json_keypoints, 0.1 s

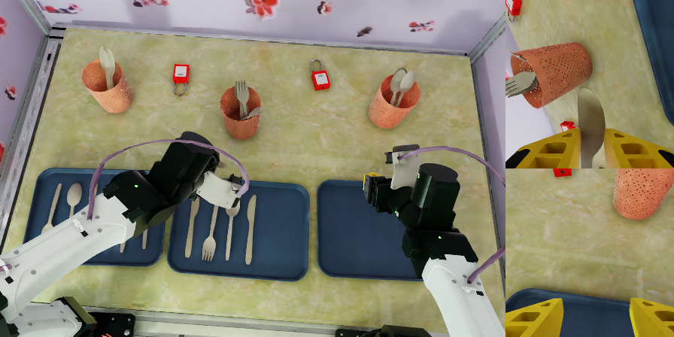R 337 -288 115, 72 12 -68, 16 -99 0, 46. L 336 77 144, 61 -24 -75, -67 36 -66, 16. Camera 57 -23 879, 34 1 -94, 7 -100 1
{"right": {"points": [250.4, -302.4, 197.3, 331.6, -255.4, 115.4, 342.4, -320.9, 115.5]}, "left": {"points": [262.1, 105.3, 233.9, 323.7, 82.9, 131.8, 347.5, 70.2, 155.2]}}

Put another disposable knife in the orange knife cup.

{"right": {"points": [250.5, -302.5, 197.3, 331.5, -254.9, 115.3, 342.5, -321.3, 115.4]}, "left": {"points": [279.4, 125.0, 253.9, 364.7, 96.8, 173.7, 376.9, 95.6, 189.5]}}
